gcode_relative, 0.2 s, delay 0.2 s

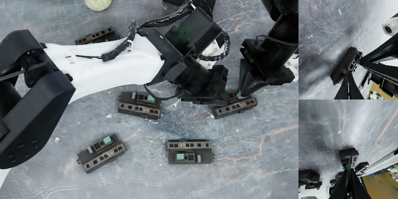R 280 -204 55, -32 31 -89, -93 -28 24, 10. L 264 -160 35, -14 -68 -72, -28 -67 68, 0. Camera -5 -1 701, 37 -1 -93, 0 -100 1

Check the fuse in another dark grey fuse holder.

T1 G91 G1 X7.5 Y-0.5 Z-0.4 A-0.2 B-2.5 C-0.4 S2.5
T2 G91 G1 X0.0 Y0.0 Z0.0 A0.1 B0.1 C0.0 S0.0
